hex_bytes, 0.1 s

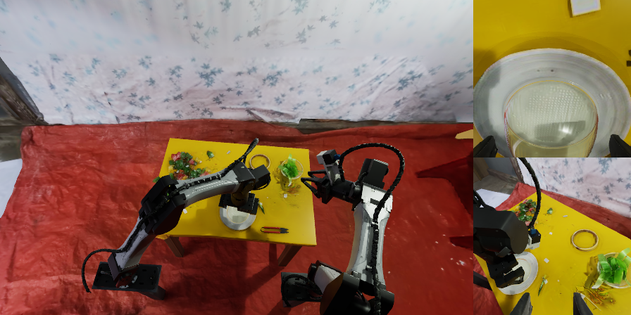R 232 714 402, -69 44 58, 70 19 68, 36. L 22 926 385, -2 100 -1, 97 2 -22, 92. Camera 967, 1 83 55, 100 -2 0

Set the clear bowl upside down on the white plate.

8008008008068058019D68027FC76C800800800002
